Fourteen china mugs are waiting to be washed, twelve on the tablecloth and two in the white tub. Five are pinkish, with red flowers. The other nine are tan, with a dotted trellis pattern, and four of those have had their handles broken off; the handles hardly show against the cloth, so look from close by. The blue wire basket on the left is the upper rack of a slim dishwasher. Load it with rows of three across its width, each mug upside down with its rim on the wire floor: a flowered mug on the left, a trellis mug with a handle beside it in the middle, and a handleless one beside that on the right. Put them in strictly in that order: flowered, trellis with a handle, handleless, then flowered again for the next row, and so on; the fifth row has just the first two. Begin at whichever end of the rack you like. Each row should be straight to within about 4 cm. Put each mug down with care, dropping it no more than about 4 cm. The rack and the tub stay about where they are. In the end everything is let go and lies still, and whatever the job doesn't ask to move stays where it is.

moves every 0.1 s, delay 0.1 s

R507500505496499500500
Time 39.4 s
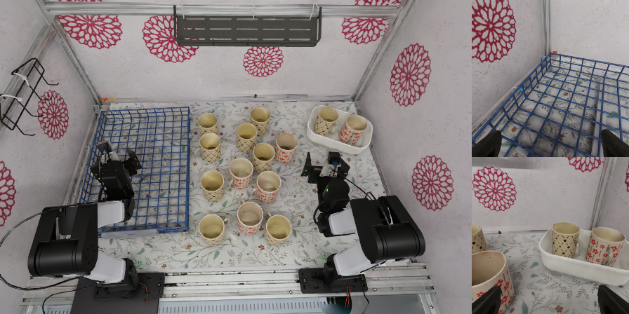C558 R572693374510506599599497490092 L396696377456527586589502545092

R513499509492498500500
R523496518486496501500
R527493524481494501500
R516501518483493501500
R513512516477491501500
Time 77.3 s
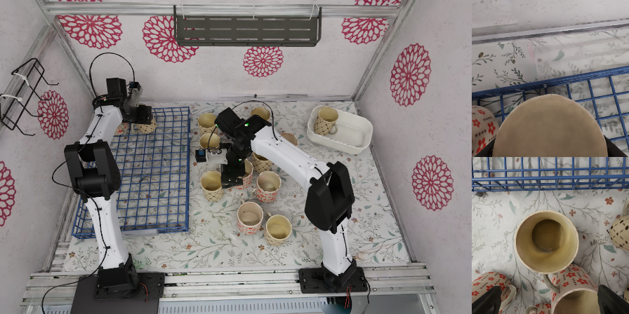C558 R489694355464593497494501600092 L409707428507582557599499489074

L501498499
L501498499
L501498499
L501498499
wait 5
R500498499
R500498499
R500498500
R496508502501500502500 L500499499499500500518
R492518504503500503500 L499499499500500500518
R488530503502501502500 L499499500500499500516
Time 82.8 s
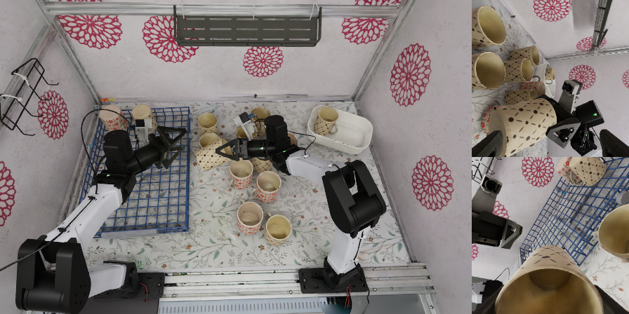C558 R486683372403521512524581554078 L461667371575522563527404501090

R508433502508506525490 L511492497501495487500
R508439503508507522490 L508492500501495488500
R509446503508507519490 L505494500501494489500
R510452503507508518490 L506497498500495490500
R510457502508507516490 L505498499500495492500
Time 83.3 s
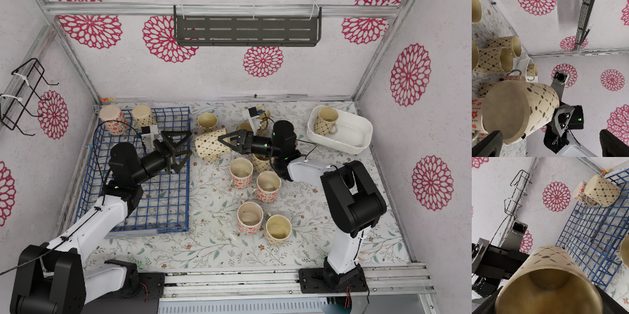C558 R487672374402502520511588546078 L466663366577510563512401502090

R509461502508507514490 L503498501500495493500
R509463502509506513490 L502499502500495494500
R509465502508507512490 L503501501500495494500
R509467502507507512490 L503502500500495494500
R509470502507507511490 L503503501500496495500
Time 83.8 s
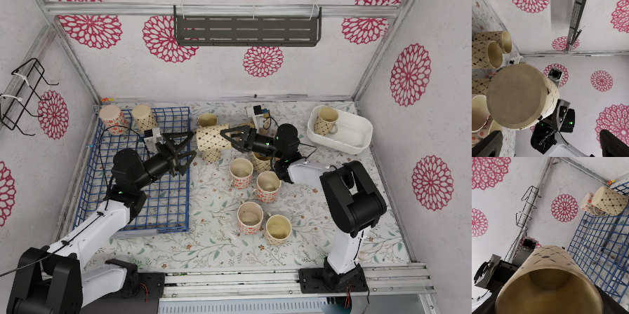C558 R488668376404493526505591542078 L469661364576504565504400502090

R509471501509505509490 L500503503500496496500
R508472500510504508490 L498503505500496498500
R507474499511504507490 L497505505500496499500
R506475498511503506490 L498507504499497499500
R507476499511503506490 L498507504499497499500
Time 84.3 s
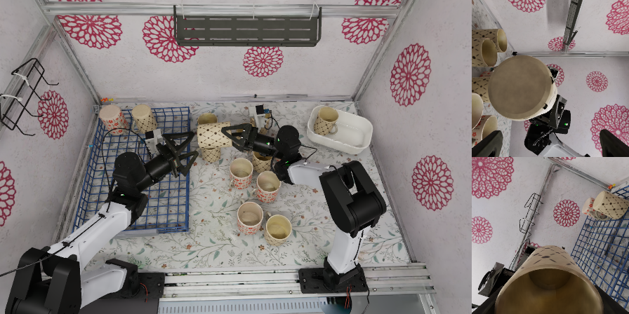C558 R489667377405490529503592540078 L470660363576501565501400501090

R506477498510503505490 L499507504
R504478497509502505490 L499506504
R503482497507501504490 L500505503
R503484497506501503490 L500505502
R502487497504500502490 L500503501
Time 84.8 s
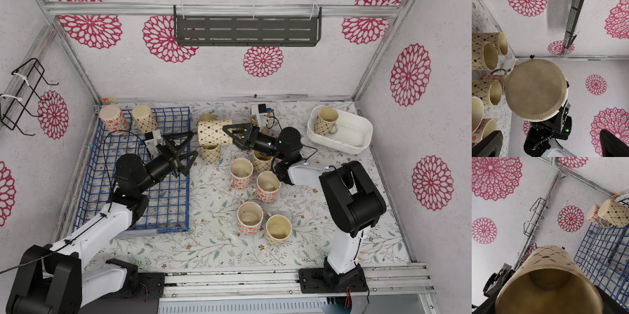C558 R490663377406485531501589545078 L469661364574501567500400501090

R501491497
R501493498
R501494498
R501496498
hold
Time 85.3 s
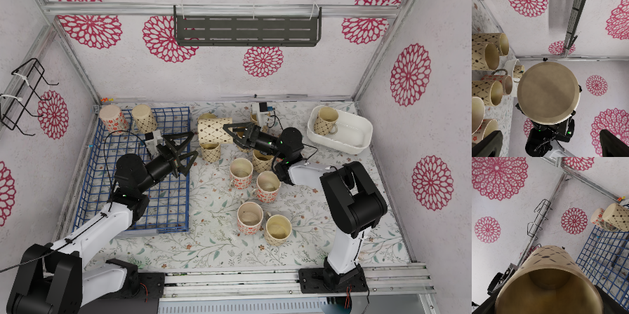C558 R490661376406483530499588548078 L469661364574501567500400502090

hold
R499503501
R499503501
R499503501 L506500502500499501500
R500503501 L511499505501498500500
R499503501 L518498508
R499503501 L521494512
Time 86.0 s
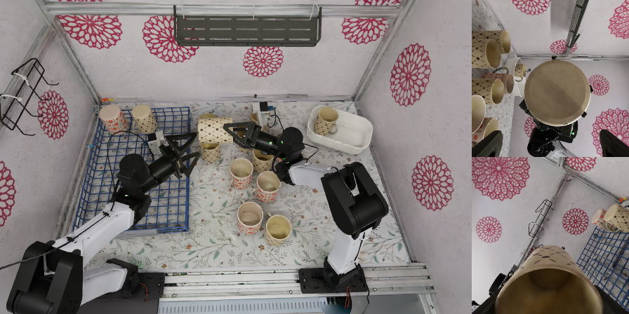C558 R490660376406482530499588548078 L472663364574503567501400503090

R500502501 L520488519503498500500
R499502501 L518483525505499499500
R500502501 L512483529505499499500
R500502500 L508486529504499499500
L504490524503499499500
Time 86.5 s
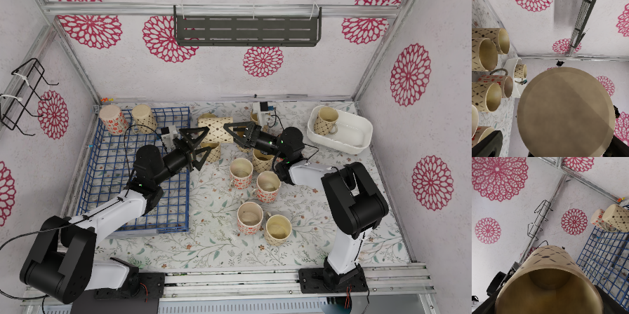C558 R491661377407483531500588547078 L480664372575504566501400504090

R498500498 L502491519503499500500
L500491512
L498492508
L497492506
L497492506
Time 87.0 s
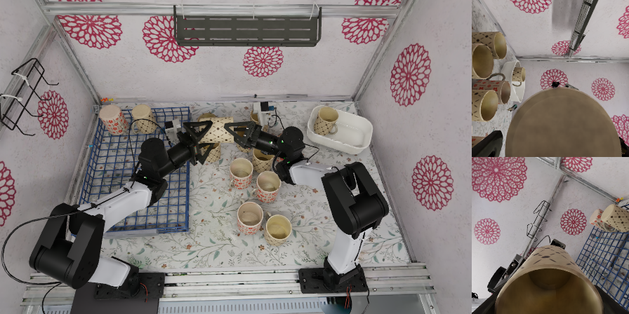C558 R491661377406483531500588547078 L481664376575503566501400504090

L497492506502498500460
L497492506502498500460
L497498505500499501460
L497499504500499500460
R510504495503499497515 L488501508500499505460
